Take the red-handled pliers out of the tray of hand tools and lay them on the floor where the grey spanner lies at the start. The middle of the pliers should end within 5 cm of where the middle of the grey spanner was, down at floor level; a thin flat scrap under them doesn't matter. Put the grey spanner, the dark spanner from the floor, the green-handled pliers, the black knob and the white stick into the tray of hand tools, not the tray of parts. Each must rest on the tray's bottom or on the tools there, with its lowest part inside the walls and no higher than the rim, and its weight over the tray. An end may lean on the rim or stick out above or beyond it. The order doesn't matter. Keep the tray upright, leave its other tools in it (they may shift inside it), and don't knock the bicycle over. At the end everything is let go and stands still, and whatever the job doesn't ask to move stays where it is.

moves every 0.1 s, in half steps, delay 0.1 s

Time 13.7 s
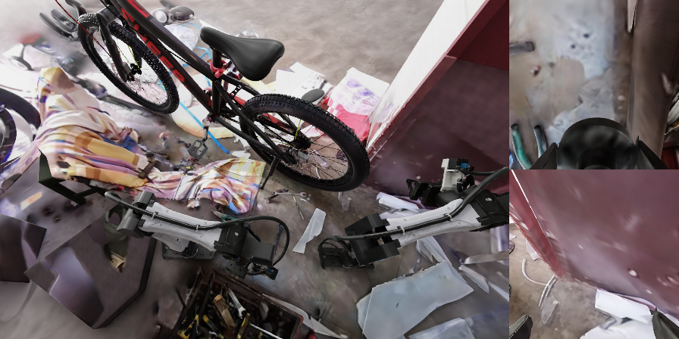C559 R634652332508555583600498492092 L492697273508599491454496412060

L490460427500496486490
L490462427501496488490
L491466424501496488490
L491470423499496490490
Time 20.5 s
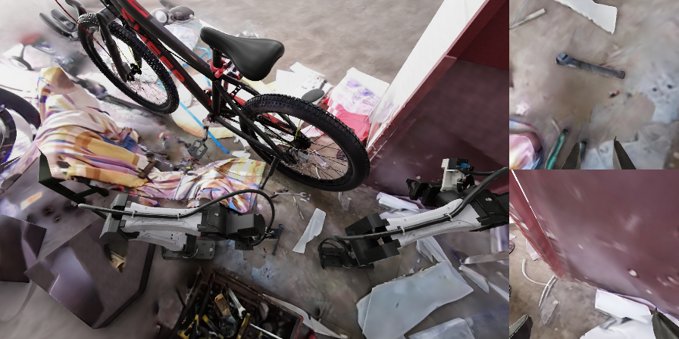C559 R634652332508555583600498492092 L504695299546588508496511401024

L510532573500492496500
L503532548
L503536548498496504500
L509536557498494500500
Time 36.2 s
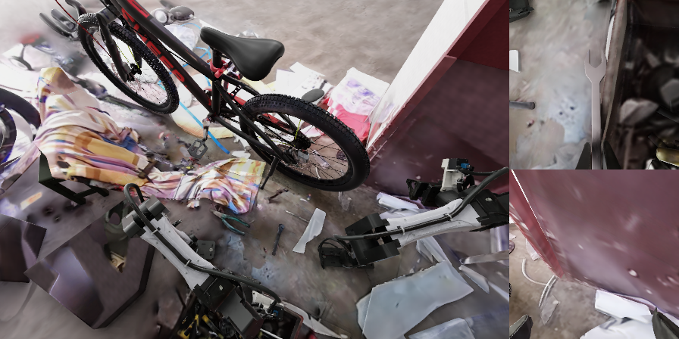C559 R634652332508555583600498492092 L506696252551586504476520405008

L508474413468516488492
L506494415469518491492
L498510426471518495492
L492520434476518499492
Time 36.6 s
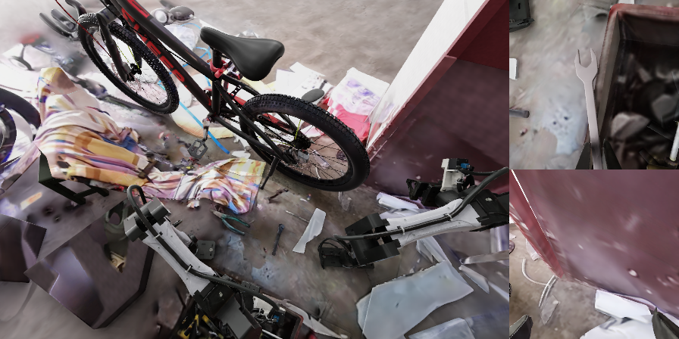C559 R634652332508555583600498492092 L509697246558582500477516404009

L486528451480516504492
L486530463487514508492
L485524472489512507492
L485518474489512507492
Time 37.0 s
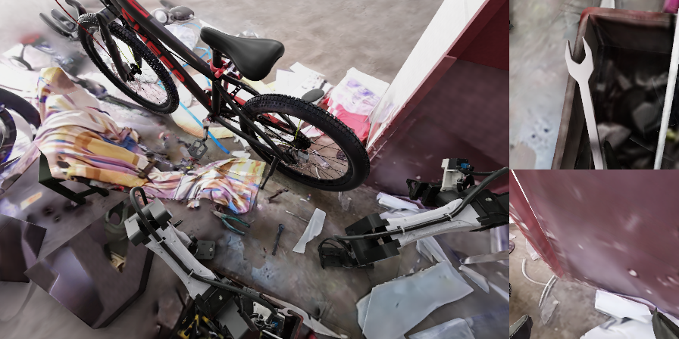C559 R634652332508555583600498492092 L508703242556583494472512405000

L496504480490508499500
L503502488492504497500
L500500500500500500500
L500500500500500500500
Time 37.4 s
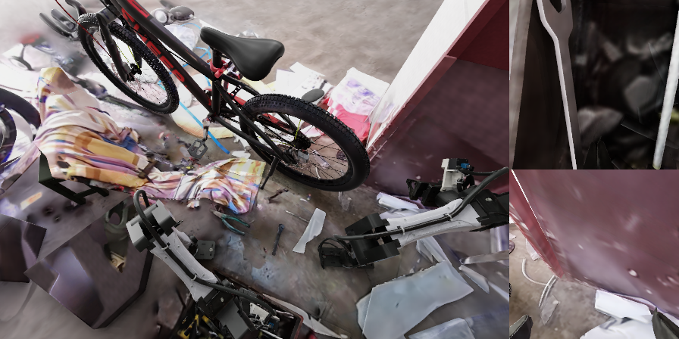C559 R634652332508555583600498492092 L504710242550586493469510405000

hold
L504496498
L504452498498500502500
L502406498499502508500
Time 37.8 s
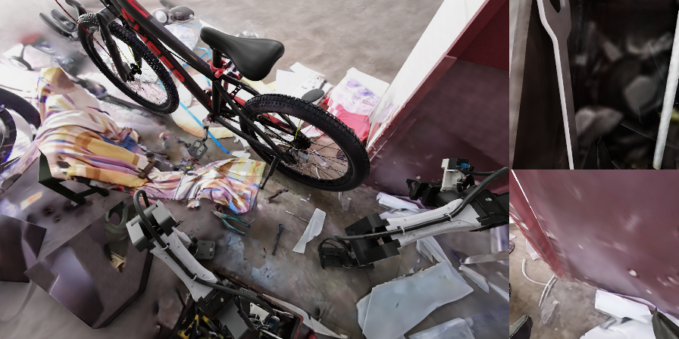C559 R634652332508555583600498492092 L503710243548587494469511406000

L504376463495502513514
L525350417483502506508
L539374415475500493514
L528408408475498495508
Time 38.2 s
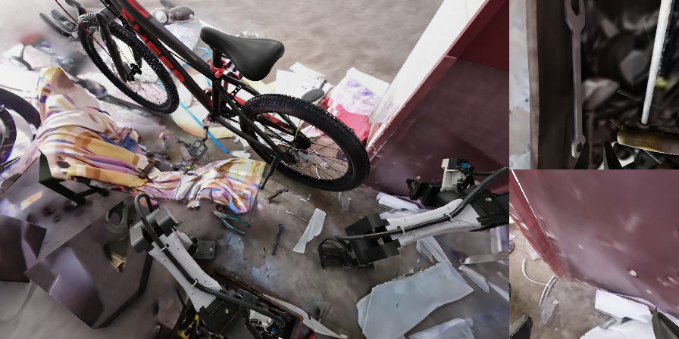C559 R634652332508555583600498492092 L500699239532595500465512407011

L513432406480498500506
L511438388480498504500
L516438412477498497500
L517444418477496497510
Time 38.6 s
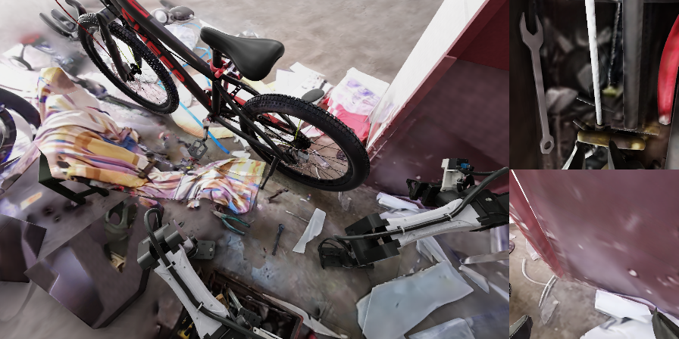C559 R634652332508555583600498492092 L499699228522598500464509407017

L516448426479496496510
L517452422479498496506
L516454428479498496500
L515448436479498494500
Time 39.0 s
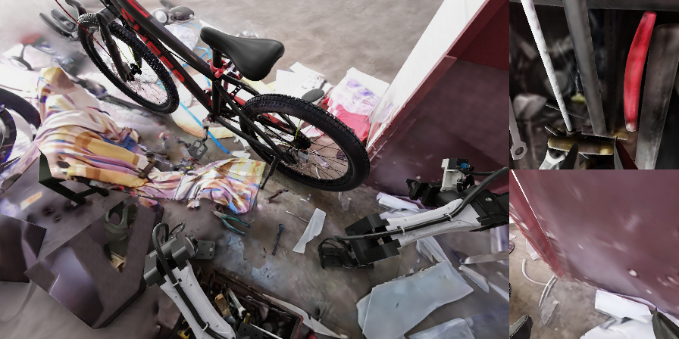C559 R634652332508555583600498492092 L498701221515599501465506407026

L518444446479498490500
L519448458480498486500
L520454465480498484500
L521458469482500484500
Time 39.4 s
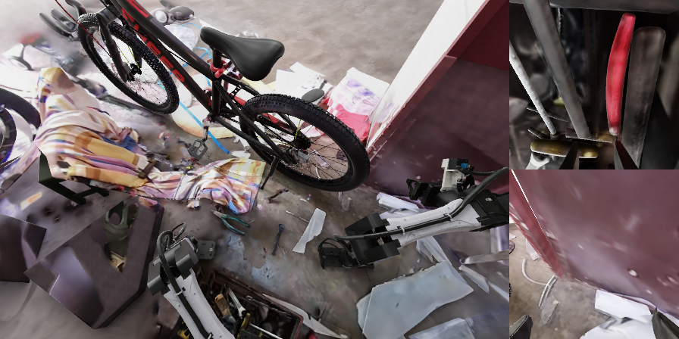C559 R634652332508555583600498492092 L498702219512599500466504406026

L519466472482500486500
L517472474484500486500
L515472476486500485500
L515466476486500485500
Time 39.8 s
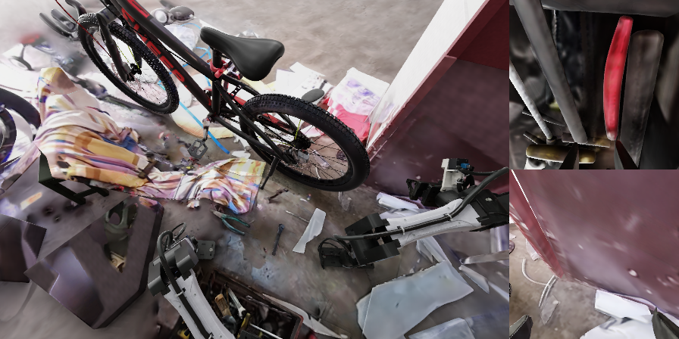C559 R634652332508555583600498492092 L498703218513599499466503406026

L517460476486500485500
L518458478486500485500
L520458478486500485500
L520458478486500485500
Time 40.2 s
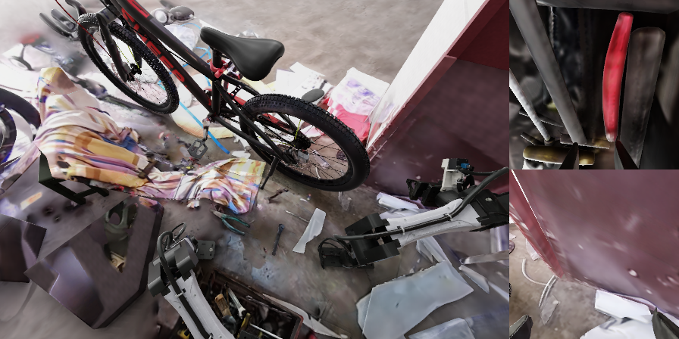C559 R634652332508555583600498492092 L498703217513599498466503406026

L516460480486500487500
L514462484488500487500
L513462486491500489500
L511466491493500491500
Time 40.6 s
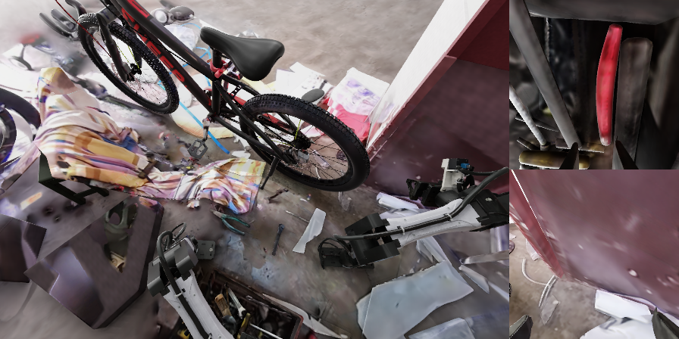C559 R634652332508555583600498492092 L499702215516599495466501406026

L507474495493500493500
L504490502
L500500502
L498506504
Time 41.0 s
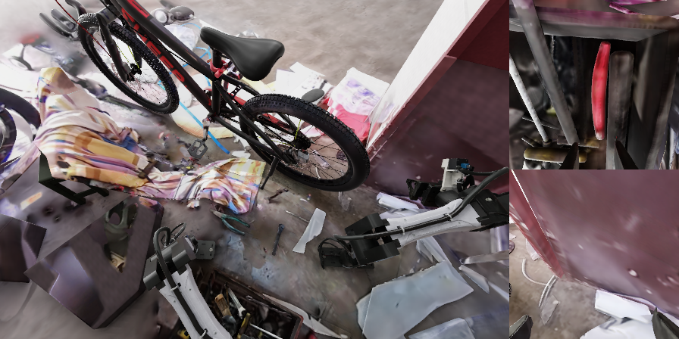C559 R634652332508555583600498492092 L500698214519598492466499406026

L498508504
L498508504
L498508504
L498508504
L498508504
L498508504
L498506504
L498504502
hold
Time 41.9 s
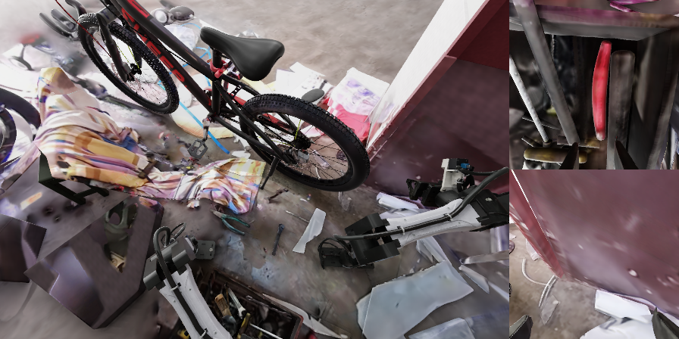C559 R634652332508555583600498492092 L500698215519598492466499406026

hold
L502510502502500502500
L504514502
L504520502502498504500
L506524501
L506528503504498504500
L507532505505498506500
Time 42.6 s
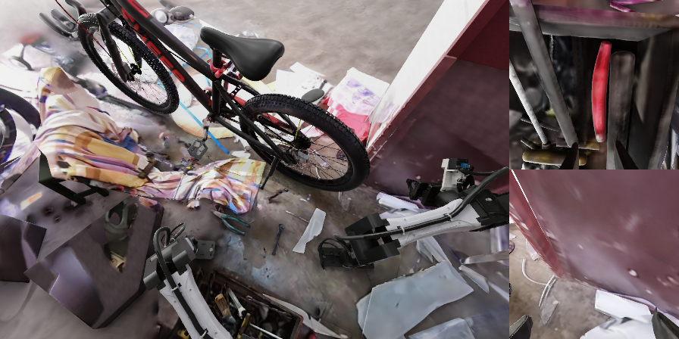C559 R634652332508555583600498492092 L500699214520598492466499406026

L507530505505498506500
L507528505505498506500
L504524504505500506500
L504524504505500506500
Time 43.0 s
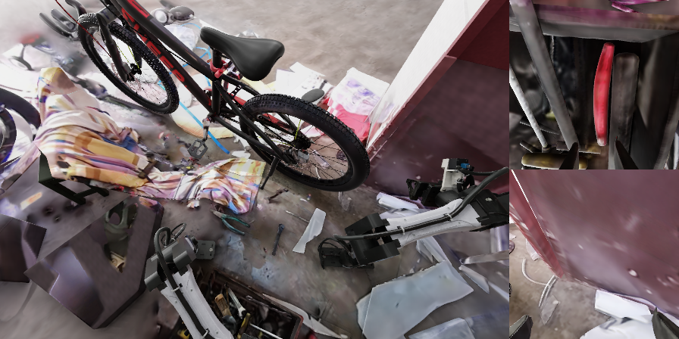C559 R634652332508555583600498492092 L500700215519598492466499406026

L504524502505500506500
L504524502505500506500
L502518502
L500506500
hold
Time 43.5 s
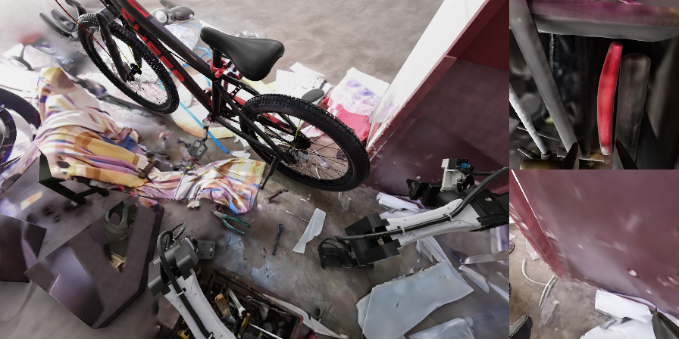C559 R634652332508555583600498492092 L501703215518598494467501406026

hold
hold
hold
hold
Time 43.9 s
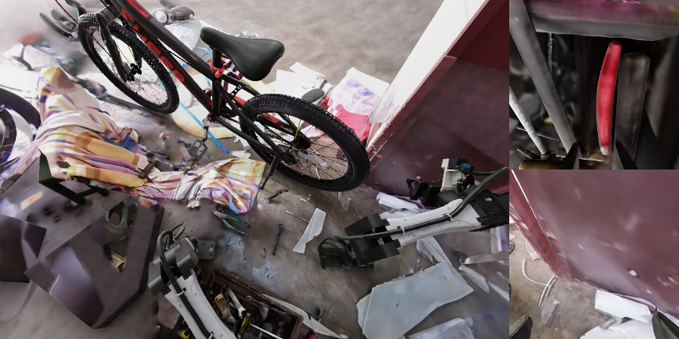C559 R634652332508555583600498492092 L501703215517598494466500406027

L500506498
L500514500498500498500
L500522500
L495528507
L494518505
L496516504
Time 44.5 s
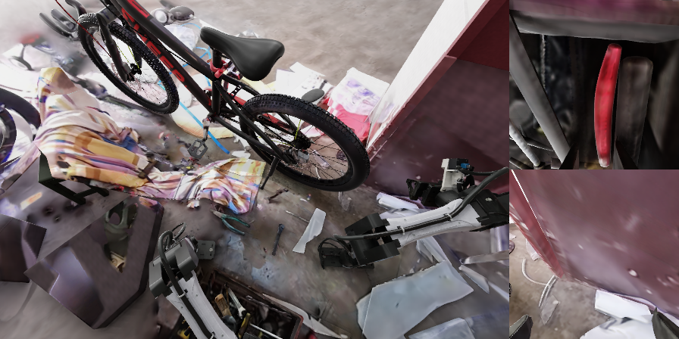C559 R634652332508555583600498492092 L501706215518598493466499406027

L498516502
L496520504
L496522504
L494522505
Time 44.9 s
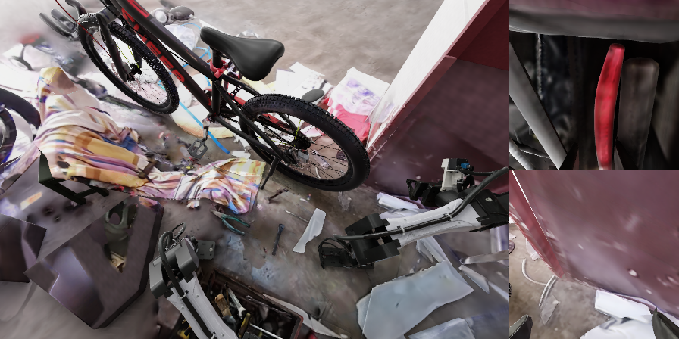C559 R634652332508555583600498492092 L501708214518598492466499406027

L494518505
L495514507
L496510504
L496510504
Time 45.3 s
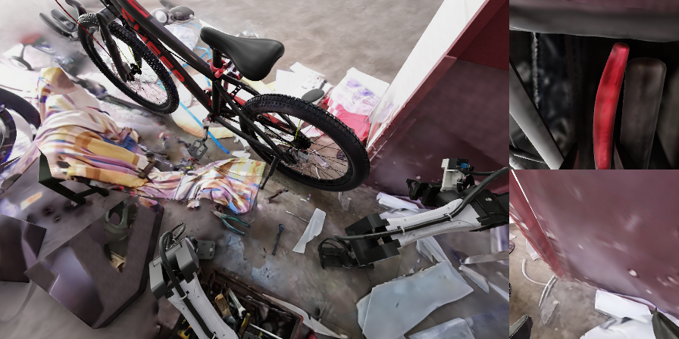C559 R634652332508555583600498492092 L501709215518598492466499406027

L496510504
L496510504
L496510504
L496506502
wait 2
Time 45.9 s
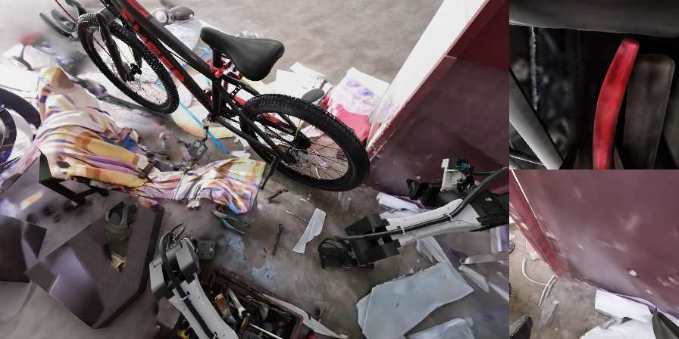C559 R634652332508555583600498492092 L501710215518598493466499406027

hold
L500500500500500498473
L500500500500500498473
L498500500500500500484
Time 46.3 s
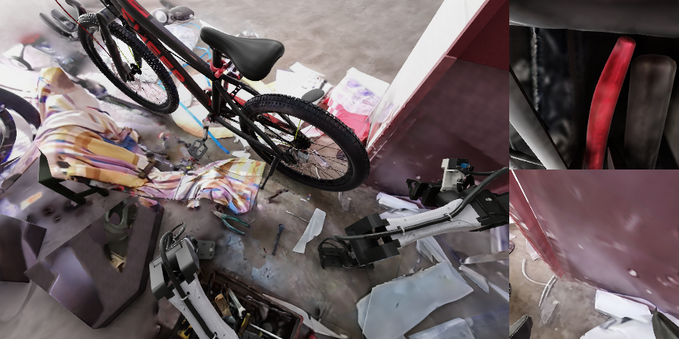C559 R634652332508555583600498492092 L501711215518598493466500406016

L498500500500500500484
L498500500500500500484
L498500500
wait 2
L498500500
L492474503
L487448506
L485402506
L486358502493500495490
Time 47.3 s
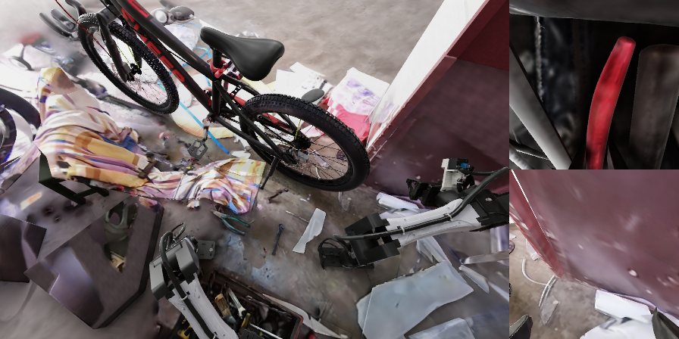C559 R634652332508555583600498492092 L498709219513599500466504406016

L509362509484494488490
L526384531480490482490
L526416555484488486490
L529442575490478487490
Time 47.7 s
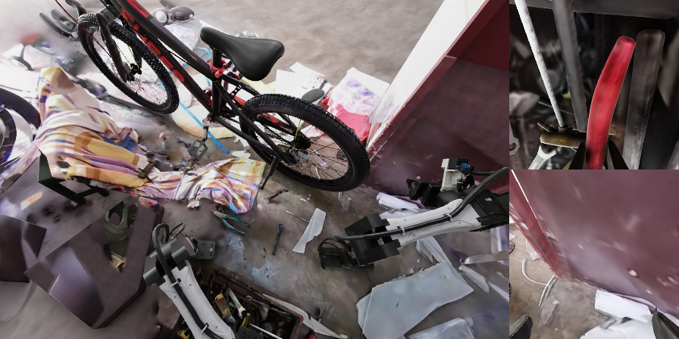C559 R634652332508555583600498492092 L500695223517599496470501405016

L524462586497472490490
L519470576499472490490
L523468580498466486490
L526468584498464484490
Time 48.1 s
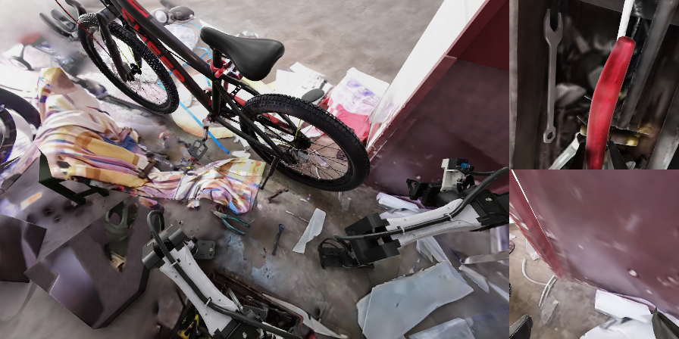C559 R634652332508555583600498492092 L502695236517599500483503402016

L529464577496466484490
L531466577498464482490
L529468581498462482490
L527470575498464484490
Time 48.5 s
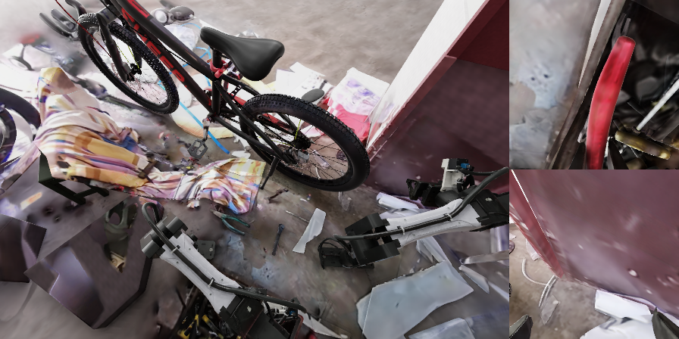C559 R634652332508555583600498492092 L506695249519598505501505400016

L529470579500464484490
L529474581500464484490
L527476579502466484490
L527478581502468484490
